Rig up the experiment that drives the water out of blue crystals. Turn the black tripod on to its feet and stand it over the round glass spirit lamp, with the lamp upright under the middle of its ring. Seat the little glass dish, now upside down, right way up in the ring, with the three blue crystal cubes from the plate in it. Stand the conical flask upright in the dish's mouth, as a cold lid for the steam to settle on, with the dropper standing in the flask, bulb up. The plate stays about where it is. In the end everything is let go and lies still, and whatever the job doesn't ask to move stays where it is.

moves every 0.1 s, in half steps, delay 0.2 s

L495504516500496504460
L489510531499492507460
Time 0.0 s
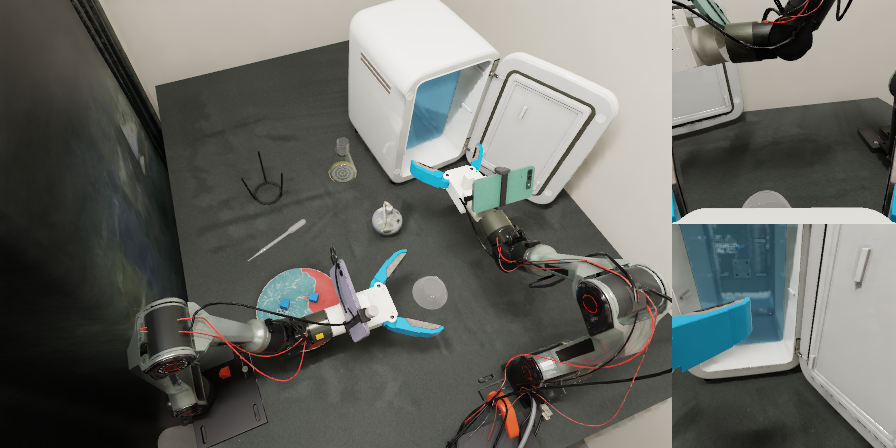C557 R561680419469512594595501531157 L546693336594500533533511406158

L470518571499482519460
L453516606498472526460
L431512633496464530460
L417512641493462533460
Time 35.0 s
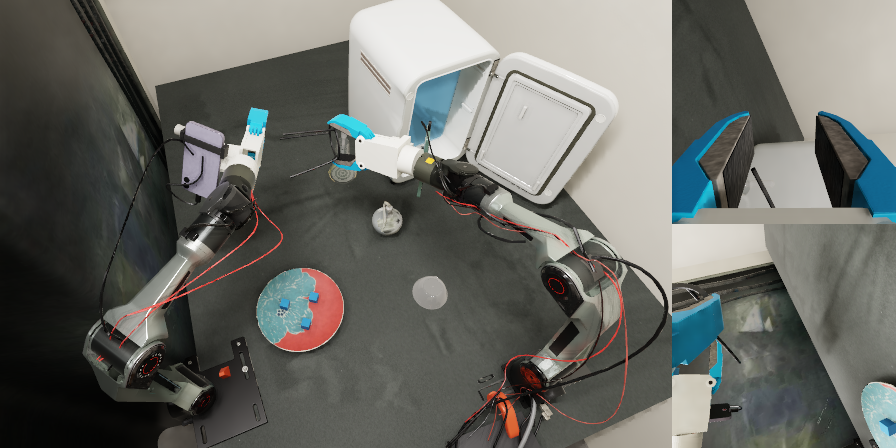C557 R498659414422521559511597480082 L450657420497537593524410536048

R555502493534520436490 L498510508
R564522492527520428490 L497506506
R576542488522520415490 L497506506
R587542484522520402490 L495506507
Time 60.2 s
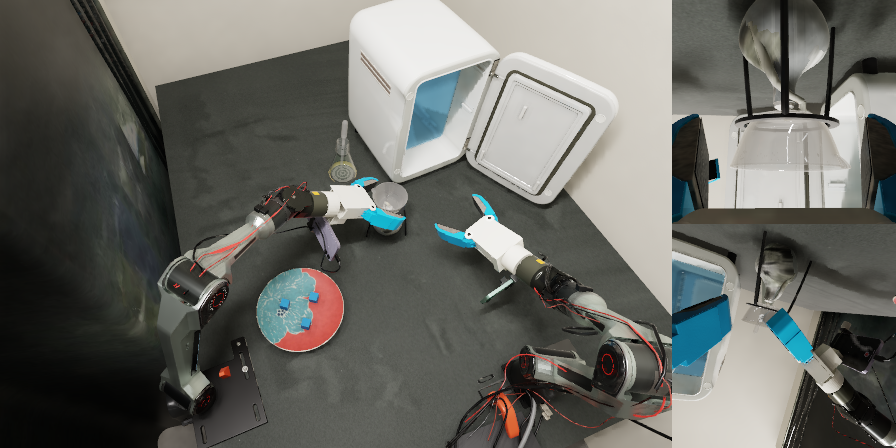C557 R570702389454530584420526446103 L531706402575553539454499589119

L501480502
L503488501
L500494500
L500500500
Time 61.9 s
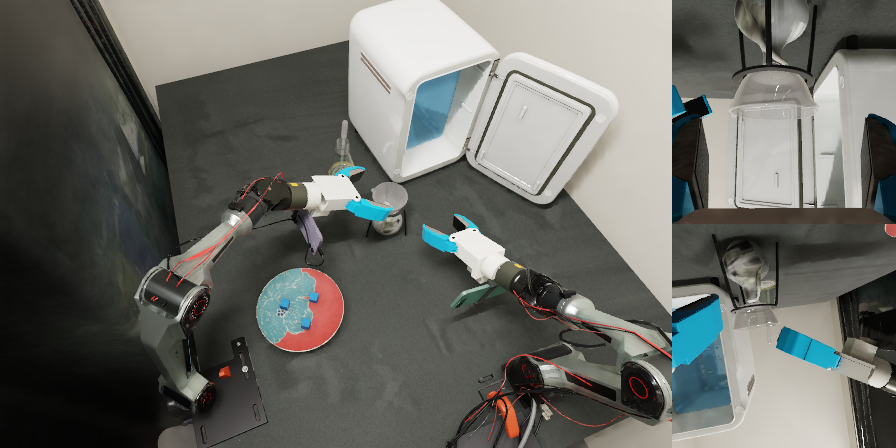C557 R559711383459544580409475467076 L517694403576550540454499589119

R455506484459528538488 L370492600509472509500
R455508484461526533488 L385514599509464509500
R453512480460526531490 L397526595508460507500
R443516474451532536494 L427528572505468504500
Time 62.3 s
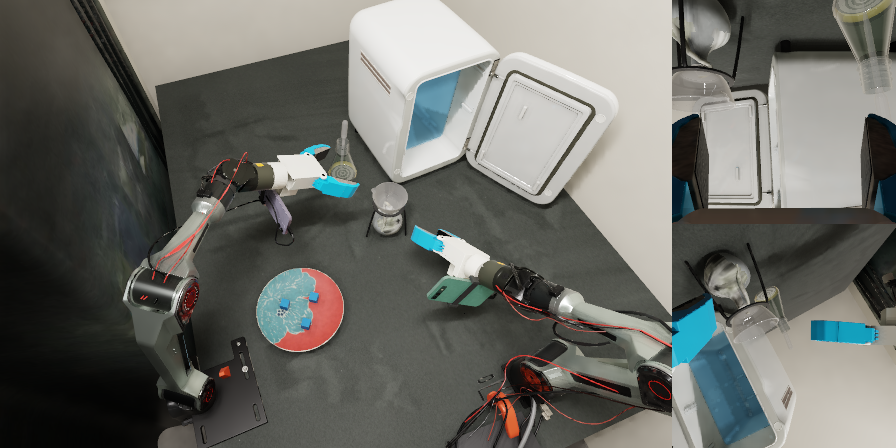C557 R551713380462554575413451492058 L496689418569550553443492582119

R430518468444536540500 L450528546502478504500
R413520457435544544500 L472522524498488501500
R401520447427548546500 L484520513498492501500
R391520439423552547500 L488518511498494501500
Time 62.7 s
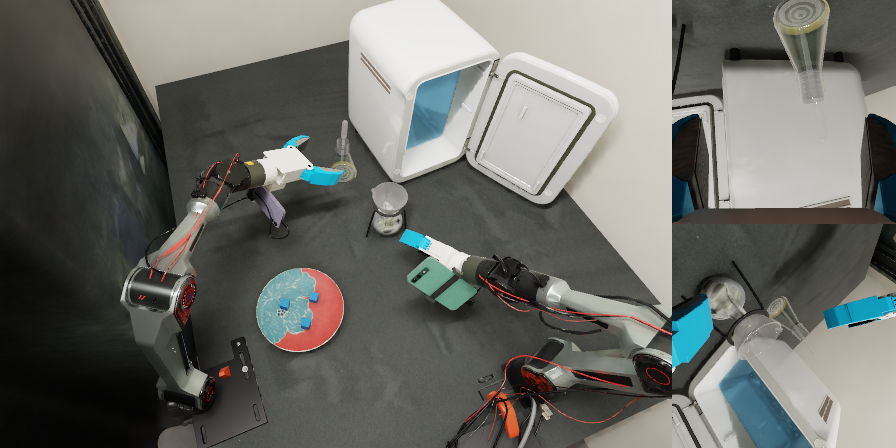C557 R541717375464567565427436525053 L488691426561549562434488574119

R386518432422554545500 L490516510498494501500
R382514425419556544500 L491514509
R379512420420558541500 L493512508
R378506414418558538500 L494512506
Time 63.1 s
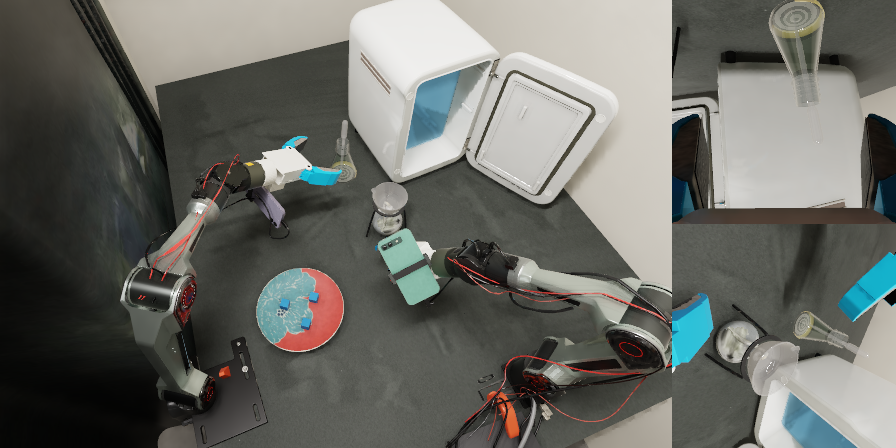C557 R526720367463580547453440565053 L488692426560550563433488573119

R377502412417558536500 L496510505
R384498413421552531500 L496508502
R392494415426546527500 L498506501
R423492435444532519500
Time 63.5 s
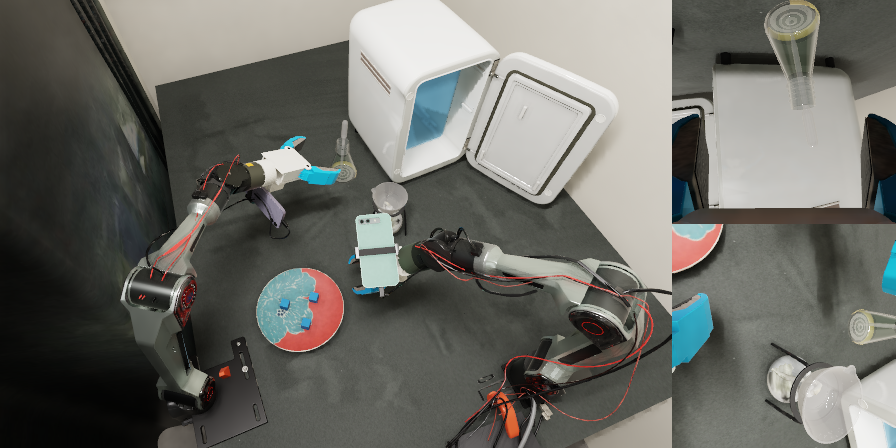C557 R504722354456587520496475597053 L487693427559550564432489572119

R449490453463520511500
R474490469481508506500
R484492479490502503500
R491492484
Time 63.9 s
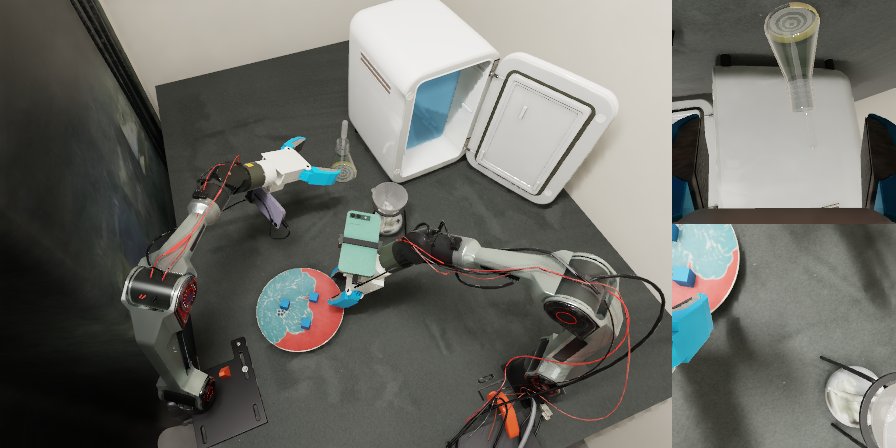C557 R495722347452587507512498599053 L487693427559550564432488572119

R492492486
R492492486
R493492488
R493492488
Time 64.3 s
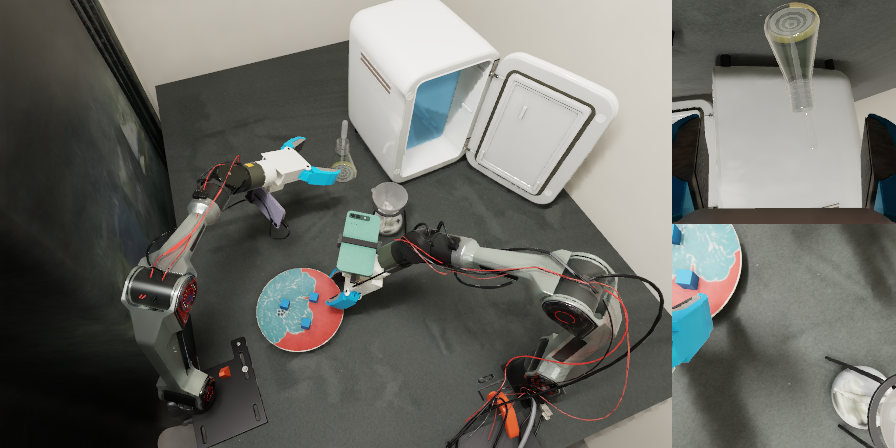C557 R495722347451587507513500599053 L487693427559550564432488572119

R495494491
R498496496
hold
hold
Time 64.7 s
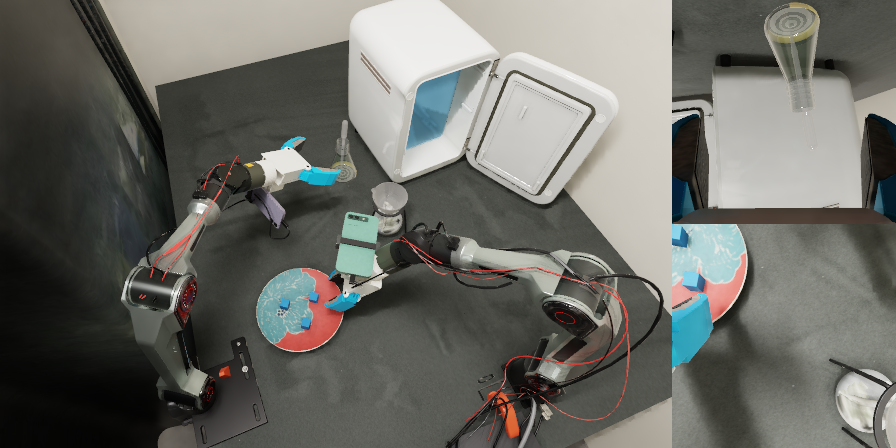C557 R494721345451587505512501599053 L487693427559550564432488572119

hold
R492502502
R482506505500504500500
R461516508500510500500
R442526511502516499500
R439532517503518501500
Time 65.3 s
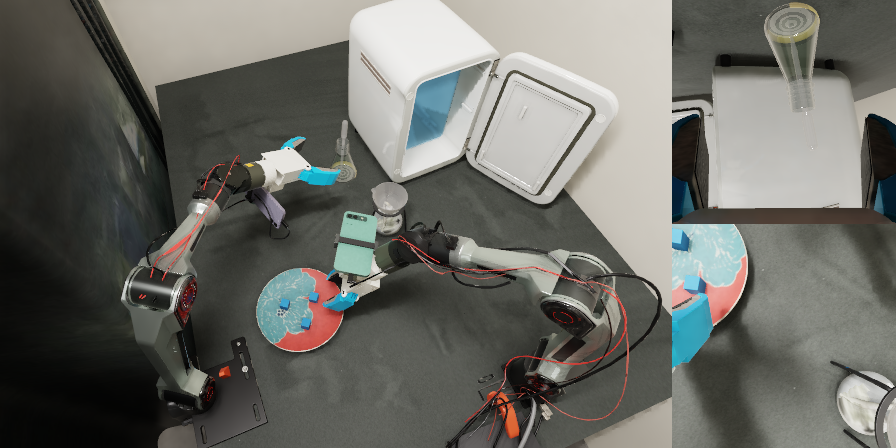C557 R492721345451587505513502599053 L487693427559550564432488572119

R443534522505520502500
R460532522504516503500
R469528522505514502500
R481520519505508502500
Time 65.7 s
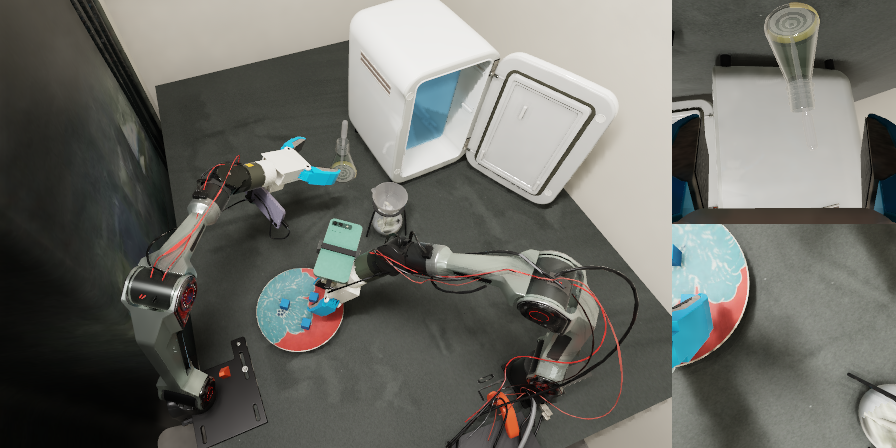C557 R483728345452588509523503597053 L487693427559550564432488572119

R486510517505506502500
R492502514505502502495
R493502513504502503495
R495500512505500502490
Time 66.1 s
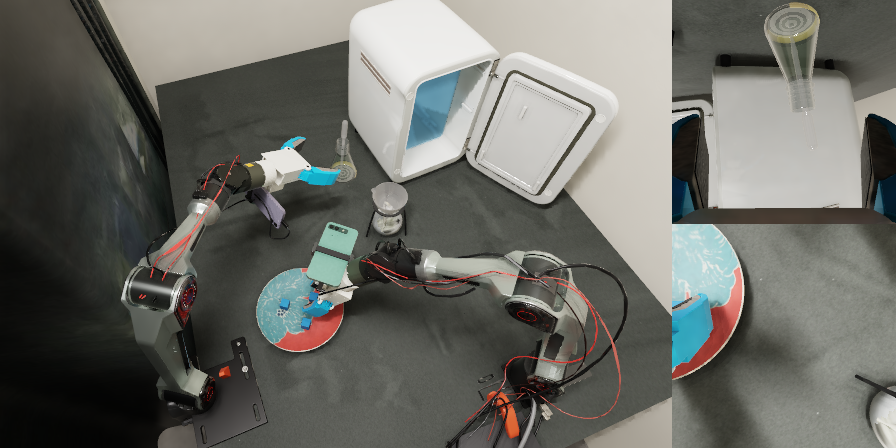C557 R481730346453588510527503596051 L487693427559550564432488572119

R496500514505500502490
R497500511505500502490
R496500509503500501490
R499502507503500501490
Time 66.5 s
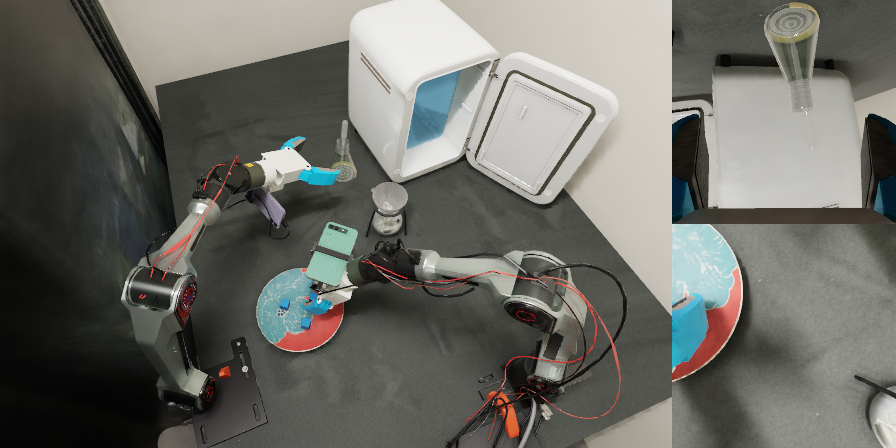C557 R480730346453587511527503596039 L487693427559550564432488572119

R502502504502500499490
R501500502502500499490
R503502501500500500490
R502502499500500500490
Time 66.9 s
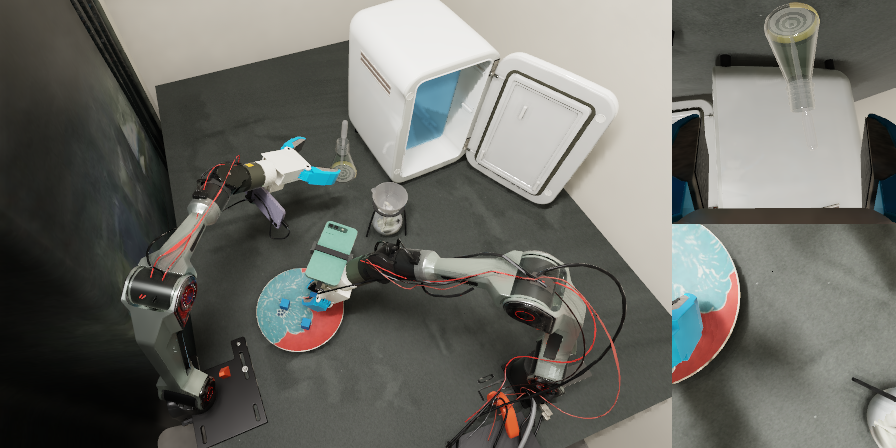C557 R480730347452587513527501596022 L487693427559550564432488572119

R501500497500500500491
R501500497497500499491
R501502497497500499495
R501502497499500498495
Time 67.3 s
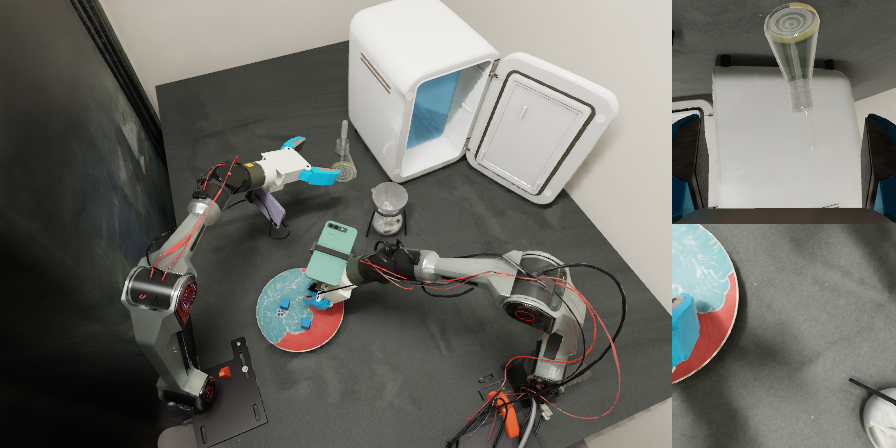C557 R480730348452587513527500596018 L487693427559550564432488572119

R501502497499500498495
R501502497499500498505
hold
hold
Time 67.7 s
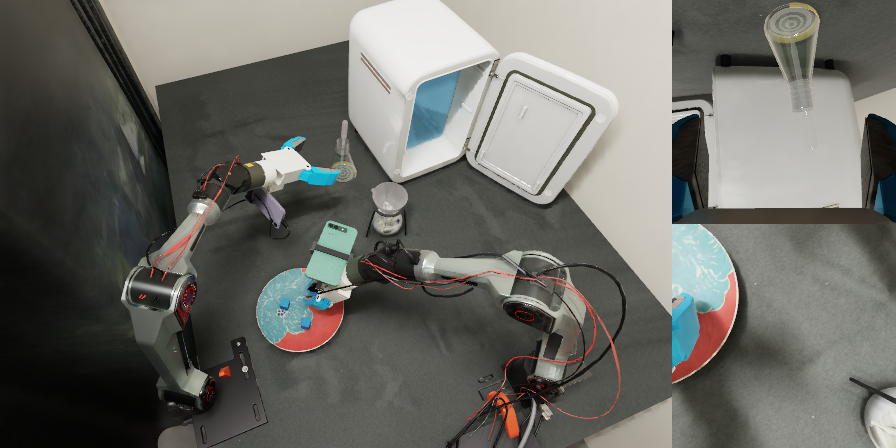C557 R480730348452587513527501596018 L487693427559550564432488572119

R501490497
R500482500
R505456504500502500500
R508430511
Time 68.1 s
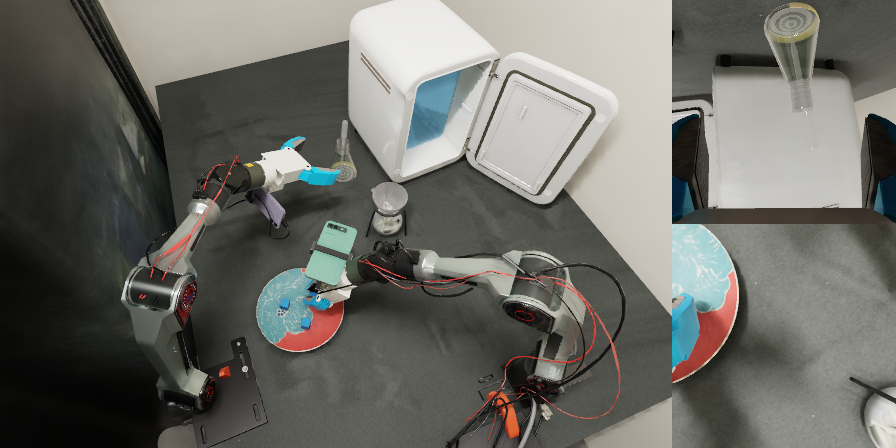C557 R480730347453588512527501596018 L487693427559550564432488572119

R531406536496512502500
R551390561496518502500
R581386581494528501500
R600388587493530499500
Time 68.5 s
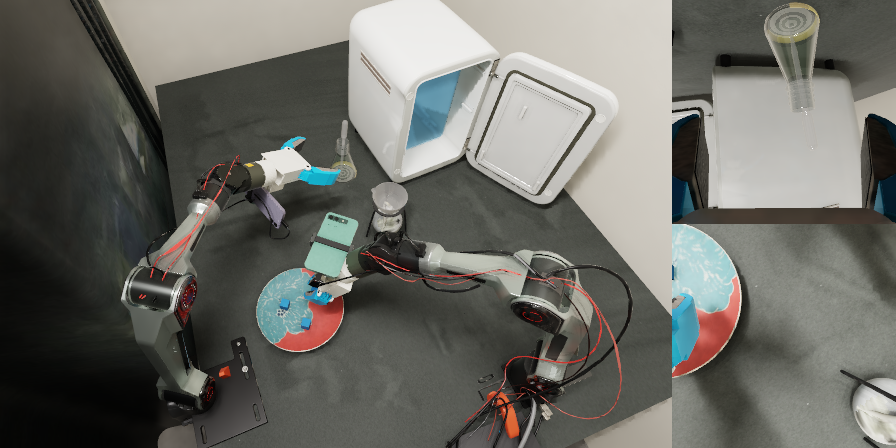C557 R483719350454588512531503595018 L487693427559550564432488572119

R611396590493534499500
R615402590495536498500
R614414600497540499500
R609424607500542500500
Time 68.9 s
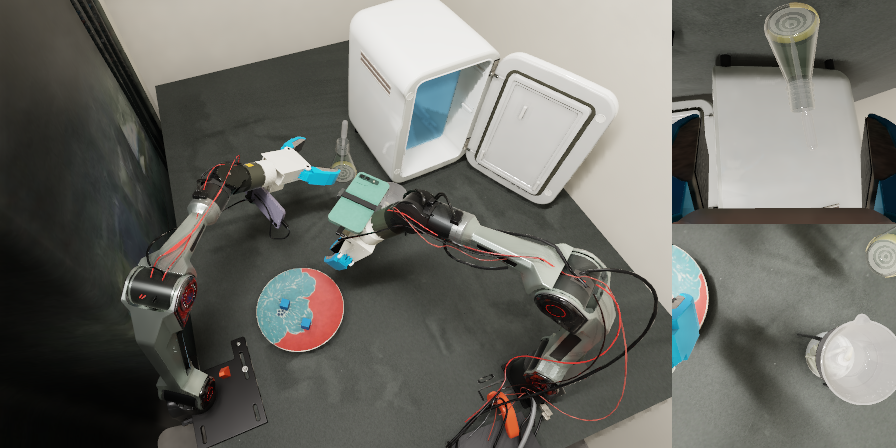C557 R496704363457589516545506589018 L487693427559550564432488572119

R603438622504544500500
R597448632506546499500
R591464637509546500500
R586480637509546500500
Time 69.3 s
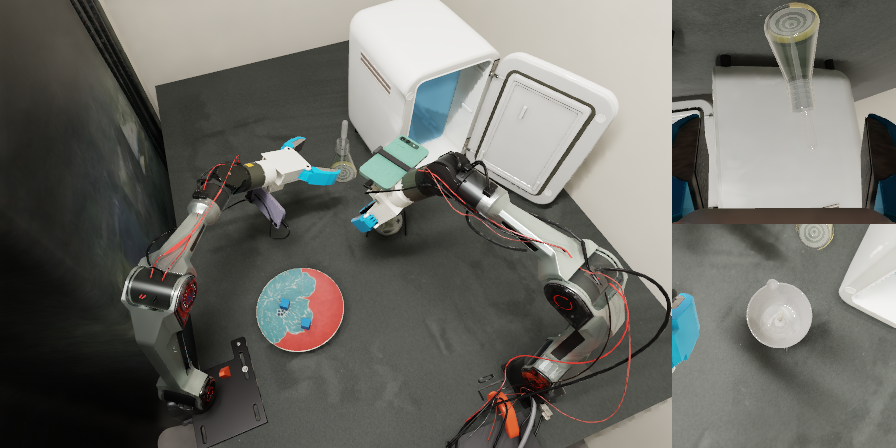C557 R513692382462589526564505577018 L487693427559550564432488572119

R570506608506538499500
R553522580506528499500
R529522548505516502500
R511518528505508502500
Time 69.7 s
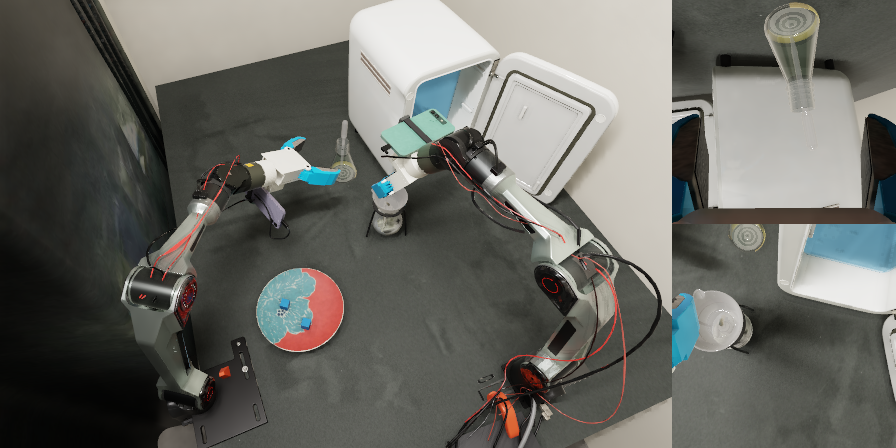C557 R526691402471588537581502559018 L487693427559550564432488572119

R504512516
R504506511
R502504508
R502502508
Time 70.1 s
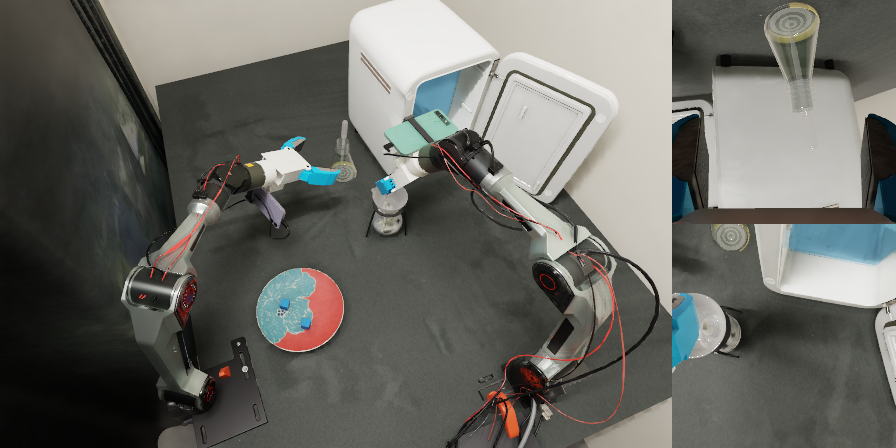C557 R527693405472588539583501556018 L487693427559550564432488572119

R502502508
R502502508
R501502506
R503500505
R502498504
